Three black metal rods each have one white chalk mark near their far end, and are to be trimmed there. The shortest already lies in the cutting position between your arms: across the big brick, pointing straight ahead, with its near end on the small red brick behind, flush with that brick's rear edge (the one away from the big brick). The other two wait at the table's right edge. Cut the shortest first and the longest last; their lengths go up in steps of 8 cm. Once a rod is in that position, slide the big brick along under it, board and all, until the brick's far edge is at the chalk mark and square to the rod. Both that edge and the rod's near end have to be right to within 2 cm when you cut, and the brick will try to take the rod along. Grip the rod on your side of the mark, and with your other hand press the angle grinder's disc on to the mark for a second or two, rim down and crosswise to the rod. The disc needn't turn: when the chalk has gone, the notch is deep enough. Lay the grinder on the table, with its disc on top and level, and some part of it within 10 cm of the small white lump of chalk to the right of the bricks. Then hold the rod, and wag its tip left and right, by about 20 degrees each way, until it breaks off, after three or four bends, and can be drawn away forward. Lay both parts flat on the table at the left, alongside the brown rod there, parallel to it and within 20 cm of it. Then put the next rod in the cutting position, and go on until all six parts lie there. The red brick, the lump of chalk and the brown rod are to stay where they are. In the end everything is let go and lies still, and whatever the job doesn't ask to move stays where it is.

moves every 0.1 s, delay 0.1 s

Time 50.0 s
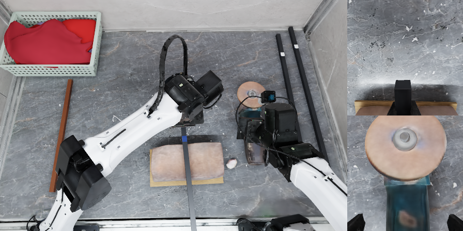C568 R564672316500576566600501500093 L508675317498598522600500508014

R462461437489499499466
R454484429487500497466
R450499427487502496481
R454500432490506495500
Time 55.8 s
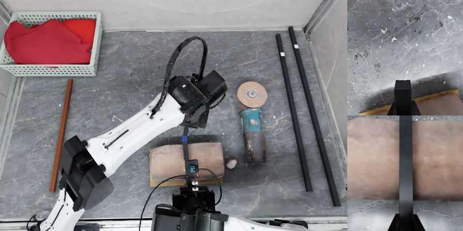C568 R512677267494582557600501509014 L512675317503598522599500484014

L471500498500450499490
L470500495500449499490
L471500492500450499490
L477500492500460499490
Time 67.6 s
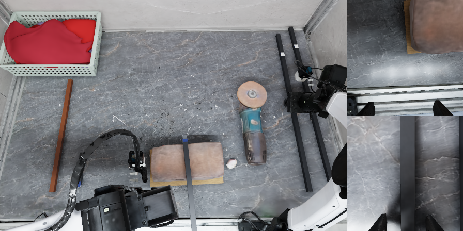C568 R607696340499591541600501500043 L486663257502597525600498499065

L564502476507490503500
L565509479507491503500
L551525485507493504500
L537538490506494504500
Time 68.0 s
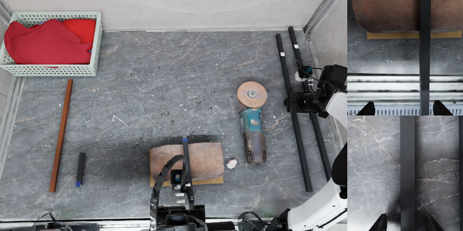C568 R607696341499591541600501500044 L510665249501596529600497505065

L516541496505496504500
L508538500504497502500
L503524501504498501500
L501515501504499501500
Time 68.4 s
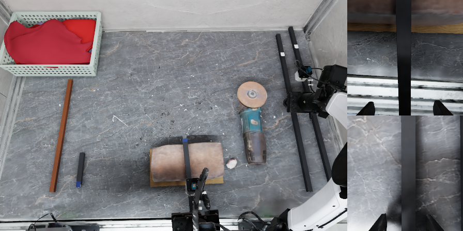C568 R606696341498591541600502500044 L513676247498596529600500509065

L501509501504500502500
L499507500504500503500
L497507500503500504500
L496507500503500504500
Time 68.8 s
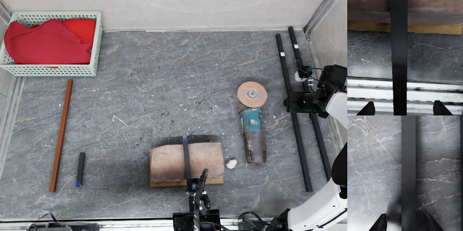C568 R606696341498591541600502500044 L515677248499595530599498510065

L496506500503501504500
L496503500502501503500
L497501501
L496501501
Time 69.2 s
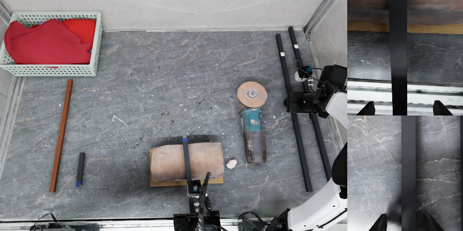C568 R606696341498591541600502500044 L515678248498595533600499509065

L497501501
L497501500
L498501500
hold
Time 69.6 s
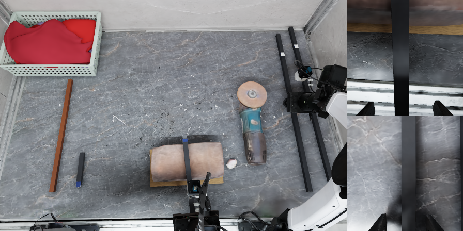C568 R606696341498591541600502500044 L514678248497594533600500509065

hold
hold
hold
R500499500500500499460 L500500500500500500460
R500499500500500499460 L500500500500500500460
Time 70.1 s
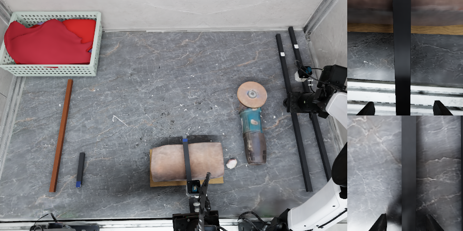C568 R606697340498591541600502500024 L514678248496594533600501509048

R500499501500500499476 L500500500500500500460
R500499501500500500487 L500500500500500500474
R501499500500500500487 L500500500500500500484
R501499500500500500487 L500500500500500500487
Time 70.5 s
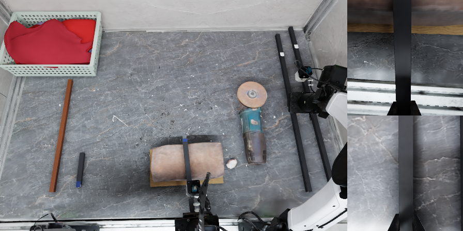C568 R607697340499591541600502500014 L514678248496594533600501509014

L500500500500500500487
L500500500500500500487
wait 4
R501481506503500499490
R503463511505500498490
R503438512507500498490 L501486501501500499490
R506416516509500497490 L501472502
R498400516510500496490 L492459517501500498490
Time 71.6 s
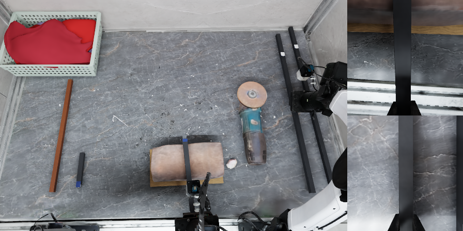C568 R606688340498592539600503500014 L513678248495594533600502509014

R488395513510500497490 L484449532501501496490
R460418504507505498490 L470456552500502495490
R435444496504510501490 L458461567500502495490
R419471489501512502490 L452472573500504495490
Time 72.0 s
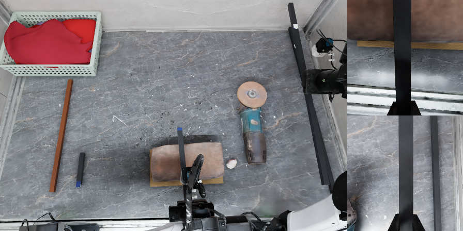C568 R597660342501589546600499500014 L504670261493594532599504511014

R417486486501513503490 L457481572500507494490
R425494482502513502490 L464485570500509493490
R430494481504513501490 L469485570500510491490
R435491475506511500490 L470484570501511490490
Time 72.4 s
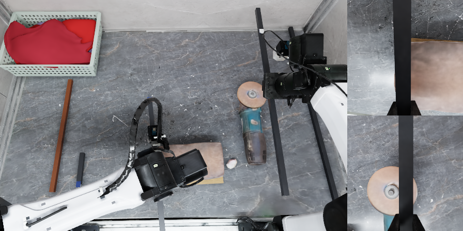C568 R566660333499591540600502498014 L485669284489595528599508512014

R436488471508509500490 L470483571501512490490
R443488460509506501490 L462487563502512491490
R448489454510504501490 L455491556504512491490
R453491448510503501490 L447499539505511491490
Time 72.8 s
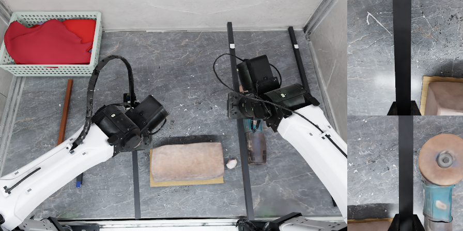C568 R543660316497591541600502502014 L467672304491597523599507510014

R454492447510502501490 L441502525507511492490
R454493447510502501490 L440504516509510492490
R454495447509503501490 L440504515511509492490
R456498447509504501490 L441505518512509492490
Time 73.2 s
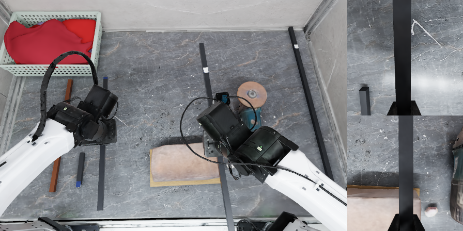C568 R526660293493590543599502513014 L441680304492598518599507508014

R457502447509505502490 L440507522513509493490
R466510454508508501490 L452510524514509494490
R472519461508511501490 L462512525515510495490
R483526481507512500490 L480508527515510496490
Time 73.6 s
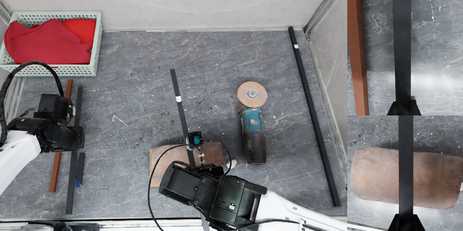C568 R512662271489590543598503519014 L419690301494598517599505509014

R491528495508512500490 L492504529515509496490
R496522506508510501490 L499503529514507496490
R495518510508508501490 L501504524511505497490
R495517509507505501490 L502507517508503497490
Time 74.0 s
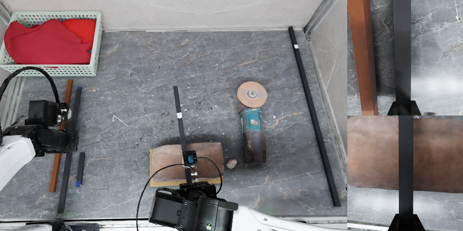C568 R512671266495591542599500512014 L416694304496598522600503503014

R496519508506503499490 L502510511505502497490
R497514508506503499490 L502507507504502497490
R496507509506502500490 L502503505503502497490
R495503509506502500490 L502500504502501497490
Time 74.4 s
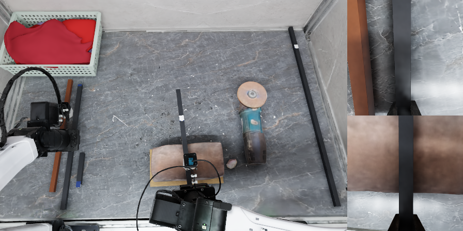C568 R512675266496591542599500510014 L416697306496597525600503502014

R495503509506502500490 L503500503502501497490
R495503509506502500490 L503500503502501497490
R495503509506502500490 L502500503502501497490
R497503508505501500490 L503500503502501497490
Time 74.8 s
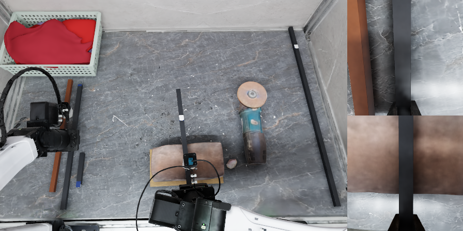C568 R512676266496590543600500510014 L416697306497597525600502502014

R498502506504501500490 L502500503
R500500504503501500490 L502500503
R500499503 L503500503
R501499502 L502500503
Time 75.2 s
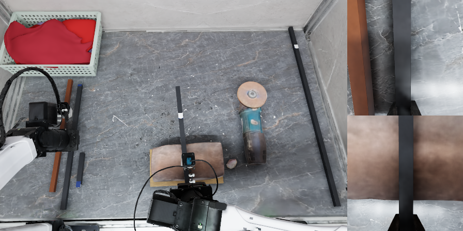C568 R511676268496589546600500509014 L416697306498597525600501502014

R502498501 L502500503
R501498501 L502500503
R501498501 L502500503
R501498501 L502500503
R501499501 L502500503
R501499501 L502500503
R501499501 L502500503
R501499501 L502500503
R501499501 L502500503
R501499501 L502500503
R501499501 L502500503
R501499501 L502500503
L502500503
L502500503
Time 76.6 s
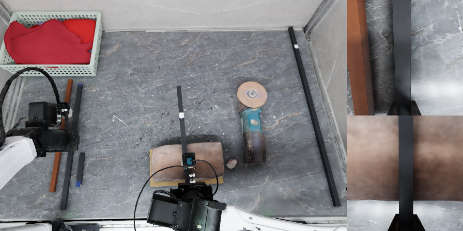C568 R511676268497589546600499508014 L416697306498597525600501502014

R499499501 L502500503
R499499501 L502500503
R499499501 L502500503
R498499501501499500536 L502496503502501499515
R499499501501499500536 L502491503502501499515
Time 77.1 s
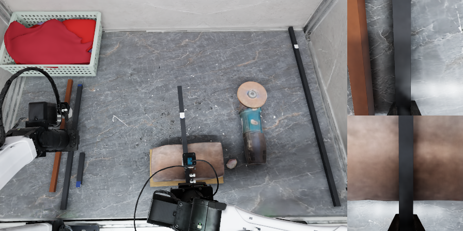C568 R512676268497588547600499508021 L416697306498597525600501502015

R498500499499499500528 L502491503502501499513
R498503494496498501500 L502490506
R498494495494498501500 L501479508504500500500
R498484498494499501500 L501468508505500500500
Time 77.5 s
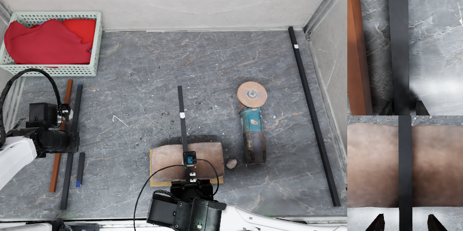C568 R511675270497586551600498508049 L416697304499597523600501501028

R497474512493499501500 L505449506506500500540
R499470525493499500500 L508432507509499500540
R502481545492499498500 L524428495510498500540
R501494556492497497500 L540434479509498500528
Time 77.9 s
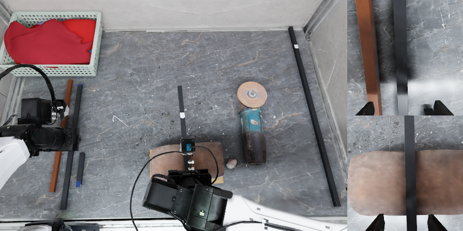C568 R510664280495586551600503504049 L418683304499596527600501501075

R498506563491495496500 L554451462506497500519
R492511564490492497500 L556463456505494500506
R486507566491491500500 L555470456505490500500
R483504568492491503500 L553474456506488500500
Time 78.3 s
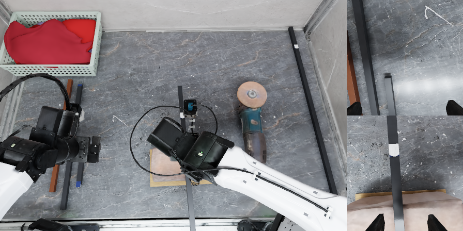C568 R512664304502589546600497501049 L440672291502595530600500492094

R483504569493492504500 L552474458507486500500
R484505568493492503500 L552470462509484499500
R485512560493493503500 L555469467511483497500
R487518551492493502500 L558473470511483497500
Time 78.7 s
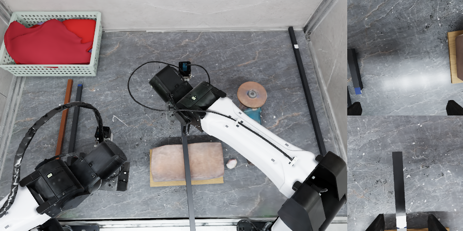C568 R508663330501589546600498503049 L461667274500595532600503491094

R491529527492494502500 L562481478511483497500
R492535509492494502500 L567486487511484497500
R493528497493495503500 L572492498511485496500
R491520495495496504500 L575496504511488495500
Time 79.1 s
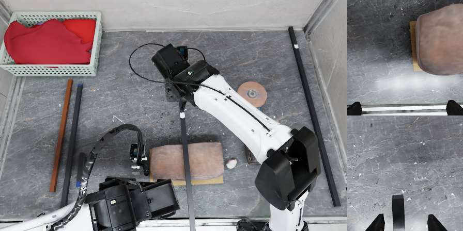C568 R509669338501590543600496505049 L484666266496593536600505499094

R491516496495497504500 L570497507510490494500
R492516495495497504500 L566496507510492495500
R492516495495497504500 L553494506509494495500
R492516495495497504500 L543492505508496496500
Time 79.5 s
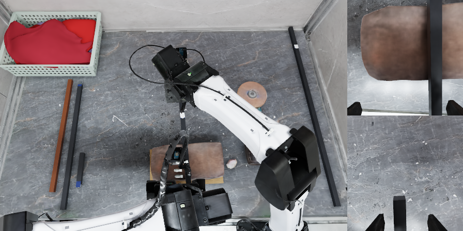C568 R508670338500590543600497506049 L507670268495591540600503505094

R494513495495498503500 L522490504507497497500
R496509497496499502500 L509487504506497498500
R498505498 L502487503505498498500
R499501499 L502487503505498498500
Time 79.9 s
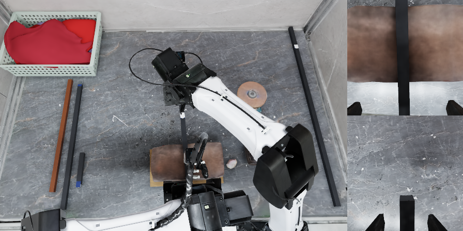C568 R506673337497592539600500508049 L511671268495591541600503507094

L503487503505499498500
L503487503505499498500
L502489502504499498500
L501492502503499499500
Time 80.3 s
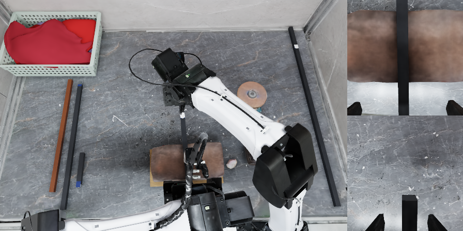C568 R506673337496592538600501508049 L512669268496590544600501508094

L500496501
L500497501
hold
hold
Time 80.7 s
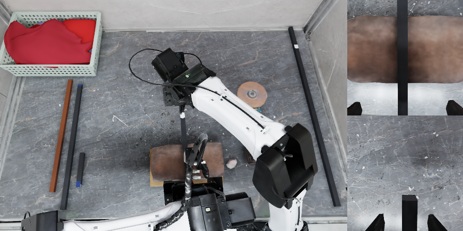C568 R506673337496592538600501508049 L512668269495589546600501508094

hold
hold
R500498501
R500498501
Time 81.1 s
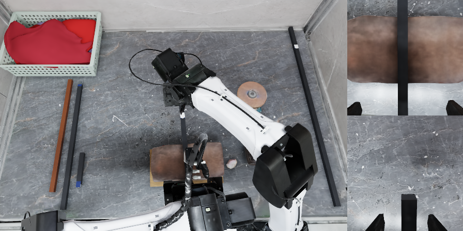C568 R506673336497593538600500508049 L512668269495589546600501508094

R500498502
hold
hold
hold
